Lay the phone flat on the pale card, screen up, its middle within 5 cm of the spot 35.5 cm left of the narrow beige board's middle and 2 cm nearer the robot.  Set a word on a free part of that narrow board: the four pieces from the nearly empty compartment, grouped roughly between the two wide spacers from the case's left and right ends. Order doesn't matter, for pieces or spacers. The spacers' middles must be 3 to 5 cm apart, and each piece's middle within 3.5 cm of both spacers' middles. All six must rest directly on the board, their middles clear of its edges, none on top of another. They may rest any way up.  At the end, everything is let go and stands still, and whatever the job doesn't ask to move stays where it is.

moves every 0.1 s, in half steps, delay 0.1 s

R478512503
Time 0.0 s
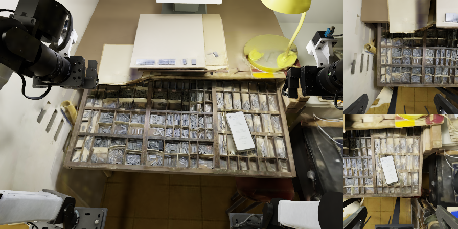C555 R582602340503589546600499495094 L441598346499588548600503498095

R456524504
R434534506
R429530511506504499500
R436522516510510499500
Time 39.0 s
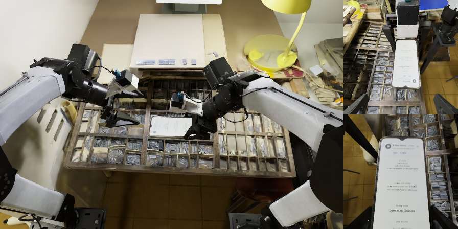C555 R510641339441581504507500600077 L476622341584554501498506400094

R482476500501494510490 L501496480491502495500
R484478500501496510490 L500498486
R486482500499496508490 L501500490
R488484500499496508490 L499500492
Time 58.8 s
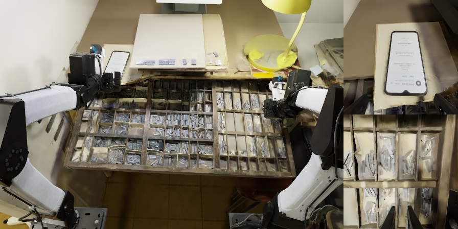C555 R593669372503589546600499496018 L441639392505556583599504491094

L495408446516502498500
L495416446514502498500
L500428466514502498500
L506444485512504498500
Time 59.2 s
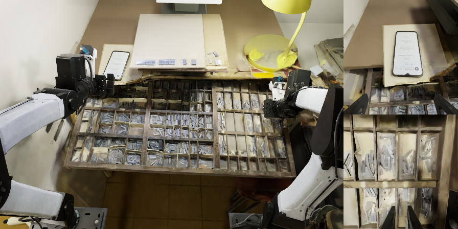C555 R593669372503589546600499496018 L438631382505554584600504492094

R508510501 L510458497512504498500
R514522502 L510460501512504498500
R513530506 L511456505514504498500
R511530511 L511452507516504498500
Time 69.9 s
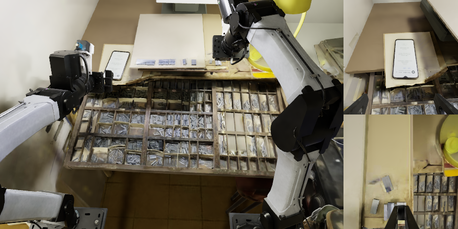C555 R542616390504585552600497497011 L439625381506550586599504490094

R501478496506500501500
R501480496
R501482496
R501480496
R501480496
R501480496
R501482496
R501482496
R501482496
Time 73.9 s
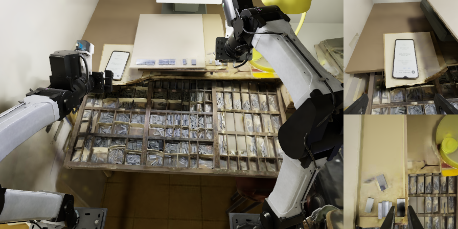C555 R544616389504583555600498495018 L439625381506550586599504490094

R498506498
R498506498
R498506498
R498506498
R499484492
R498464484
R499444474
R498436466
R501452447494498499500
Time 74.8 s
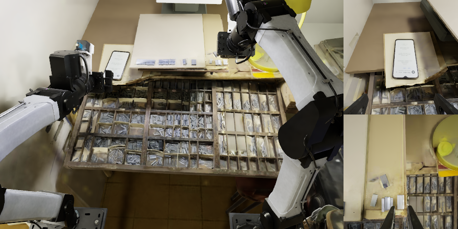C555 R544608388504582558600499495018 L439625381506550586599504490094

R505464433492500497500
R505474429492500497540
R502476437494500499540
R504488449494500497540
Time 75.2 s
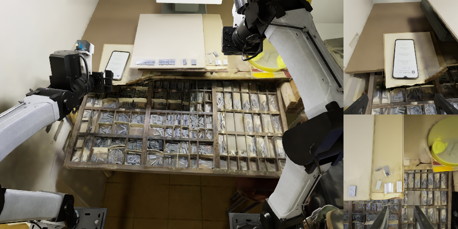C555 R545601379503582558600499497057 L439625381506550586599504490094

R505500461492502497537
R504508469492502497528
R502508471492502497510
R502502471494502497500
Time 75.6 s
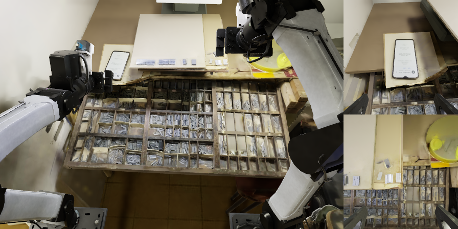C555 R546599375503582557600498497093 L439625381506550586599504490094

R500498472496502499500
R502498471
R503502477496504499500
R502504484494504497500
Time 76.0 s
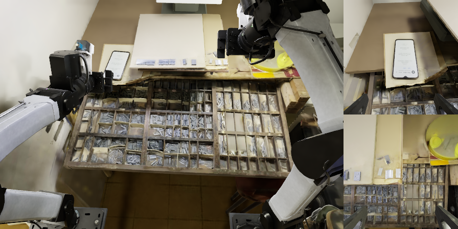C555 R546598373503582557600499498093 L439625381506550586599504490094

R501508490494504497500
R499508492494502497500
R499506496
R499506496
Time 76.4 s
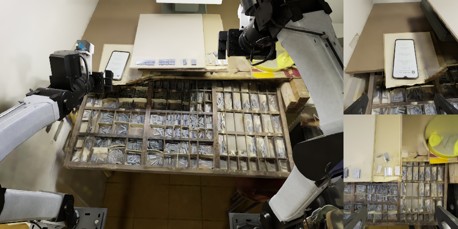C555 R546598372503583556600498497093 L439625381506550586599504490094

R498504496
R498506498
R498506498
R498504498
R498504498
R498504498
R498504498
R498504498
R498506500
R500508500
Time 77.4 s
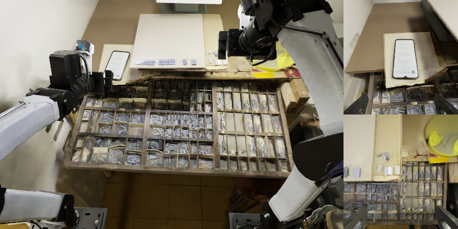C555 R546598371503583556600498497093 L439625381506550586599504490094

R500506500
R500506500
R498508500
R498508500
R498506500
R498506500
R500506500
R500506500
R500506500
R510522519498502498495
R521536538498502498495
R528554559498502498492
R529564569498500500492
R519564570498498500492
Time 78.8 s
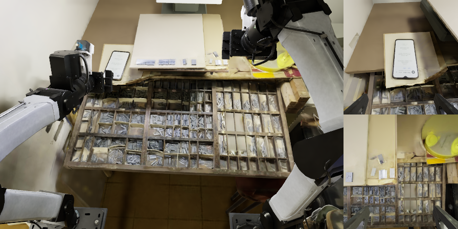C555 R550601375505583555600497495085 L439625381506550586599504490094

R504556562498494502492
R493544555500494502492
R490540548500494502492
R491536537500494502492
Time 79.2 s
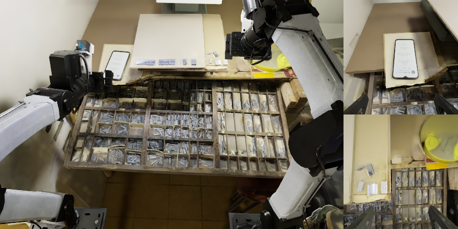C555 R552607382506583555600497494074 L439625381506550586599504490094

R492534533498494502492
R492534529498496502492
R491534527496496502492
R491534527496496502492
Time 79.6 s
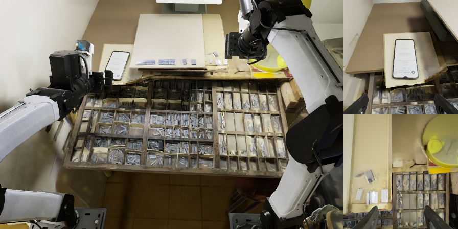C555 R551610386506583556600497495062 L439625381506550586599504490094

R491532525496496502492
R491530525498496502492
R493524521498496502492
R494520519498496502492
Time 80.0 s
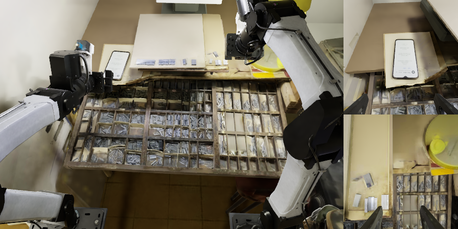C555 R551612388505583555600497495050 L439625381506550586599504490094

R494520515498496502492
R496518513498496500492
R496516513498496502492
R496518513498496500492
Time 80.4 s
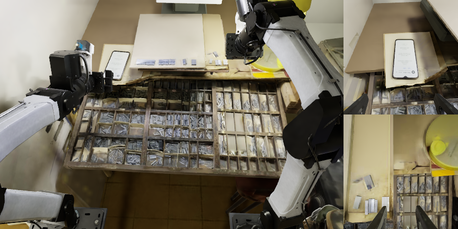C555 R551612388505583556600497495037 L439625381506550586599504490094

R495518511498498500492
R495518511498498502492
R495518511498498500492
R495518511498498500492
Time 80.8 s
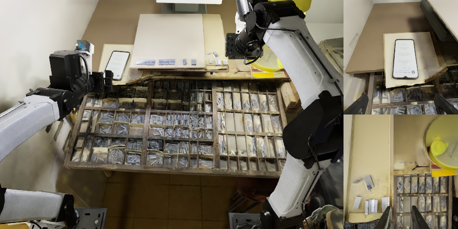C555 R551612388505583556600497495027 L439625381506550586599504490094

R497518510496498501492
R497518510496498501492
R497518510496498501492
R497518510496498501492
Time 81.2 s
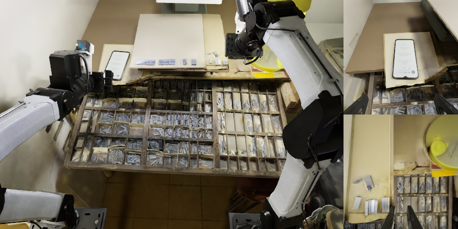C555 R551613389505583556600497495014 L439625381506550586599504490094

R497516508498498502494
R497512508498498502495
R497508506500498502495
R497508506498498502495
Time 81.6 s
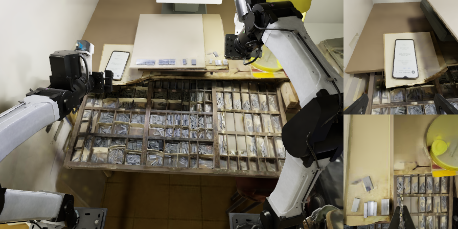C555 R551614389505583555600497495000 L439625381506550586599504490094

R497508506
R497508506
R497508506
R497508506500498502506
R499508504
R499504504
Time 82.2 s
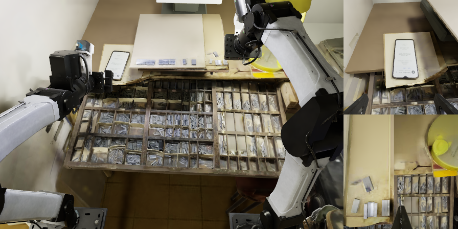C555 R550614389505584555600498495000 L439625381506550586599504490094

R500504502
R500504502
R500506500
R500506500
R500506500
R500506500
R500506500
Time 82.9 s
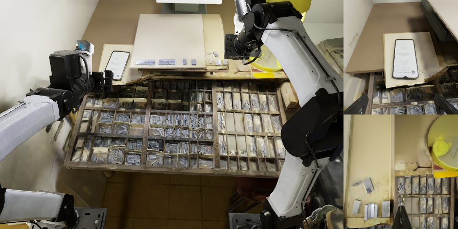C555 R550614390504583555600498496000 L439625381506550586599504490094

R500506500
R500504500
R496510501
R494516501
R492518501
R490518501
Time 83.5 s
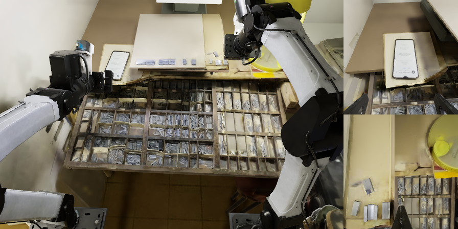C555 R550616390504584555600498496000 L439625381506550586599504490094

R488516502
R490516503
R490512501
R490506499
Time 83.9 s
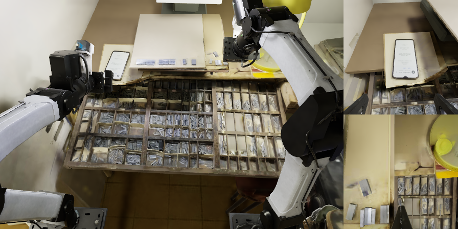C555 R550617390504584555600498496000 L439625381506550586599504490094

R492504499
R494506499
R496506499
R496506497
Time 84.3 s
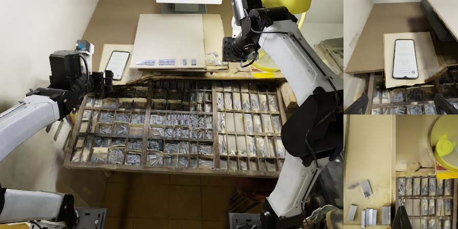C555 R549617391504583555600498496000 L439625381506550586599504490094

R496506497
R496504497
R496504497
R496504497
R496504497
R496504497
R496504497
R496504497
R496502497
hold
R500494500
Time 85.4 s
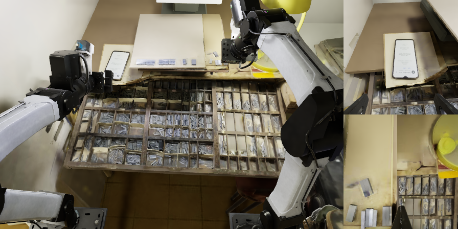C555 R549619390504584554600498497000 L439625381506550586599504490094

R502494500
R504496499
R504496499
R501494504504500499500
R497492510506500501500
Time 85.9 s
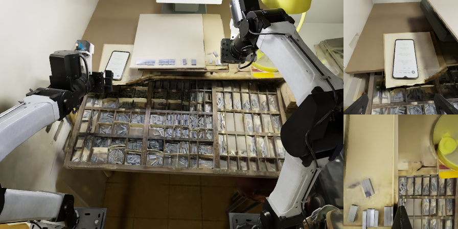C555 R548619391504584555600498496000 L439625381506550586599504490094

R497492508
R499492506
R496496502
R494496499
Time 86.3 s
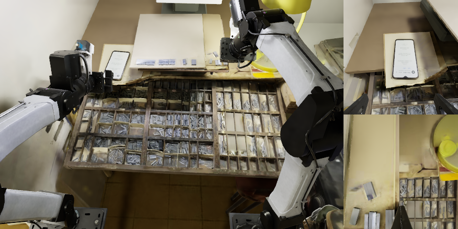C555 R548618392503582556600499496000 L439625381506550586599504490094

R490496497500498500500
R490498497
R492496497500498500500
R494496497
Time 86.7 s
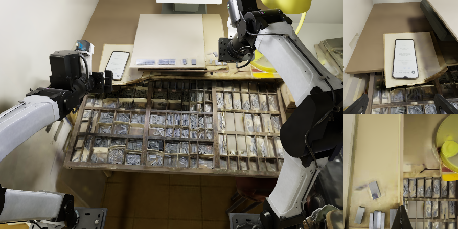C555 R546618391502582557600499497000 L439625381506550586599504490094

R496496499
hold
hold
hold
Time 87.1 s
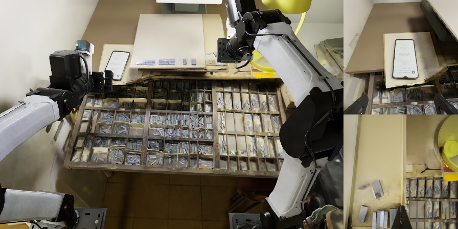C555 R545618391502582557600499498000 L439625381506550586599504490094

hold
hold
hold
hold
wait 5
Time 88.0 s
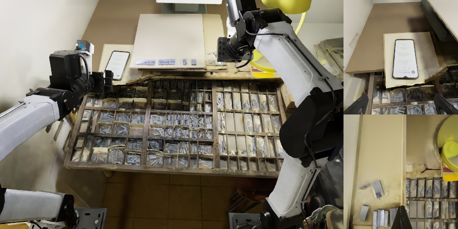C555 R545617391502582557600499498000 L439625381506550586599504490094

hold
R498502500500498500500
R494502499
R494500499
R494502499
R498502500
hold
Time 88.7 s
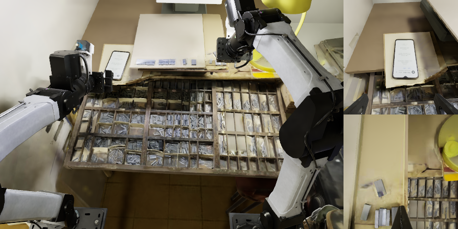C555 R545617391502582557600499498000 L439625381506550586599504490094

R504482501506500501500
R508464501510500501500
R511438491510500503500
R512414480510500503500
R510408452506502501500
R509418426498502498500
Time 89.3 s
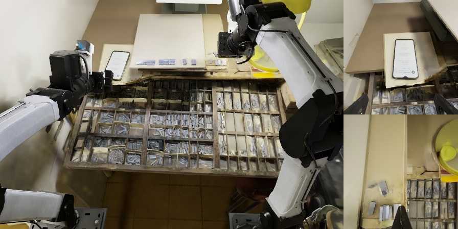C555 R545611391501580560600500498000 L439625381506550586599504490094

R512444418492502497540
R509462426492502497540
R508476438492502497540
R508484451494504497540
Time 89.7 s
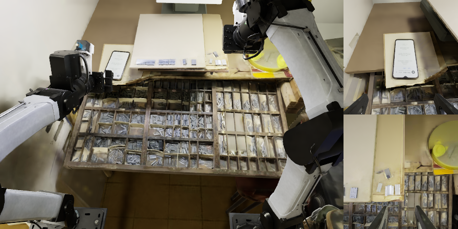C555 R545602382502581558600499498043 L439625381506550586599504490094

R507484461496502499540
R506480467498502498528
R508476469500502500513
R506474471500502500505
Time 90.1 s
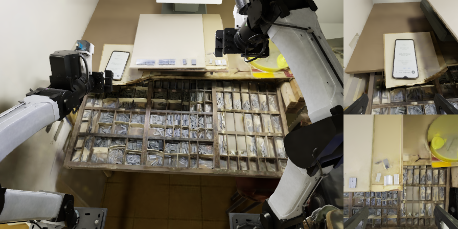C555 R545601377504584555600497497091 L439625381506550586599504490094

R506476469
R505478475
R505482479
R506484485
